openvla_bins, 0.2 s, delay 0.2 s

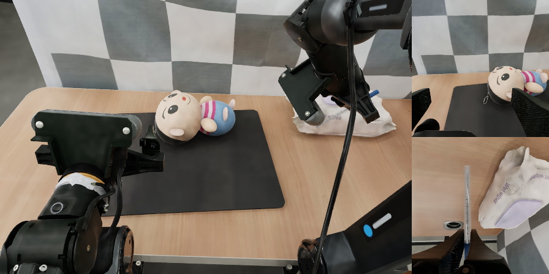R 268 -61 537, 58 42 70, -22 -75 63, 7. L -141 -9 460, 1 -53 85, 100 7 4, 100. Camera 467, 1 -72 -69

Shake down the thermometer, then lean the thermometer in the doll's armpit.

128 128 128 128 128 128 0 128 128 128 128 128 128 255
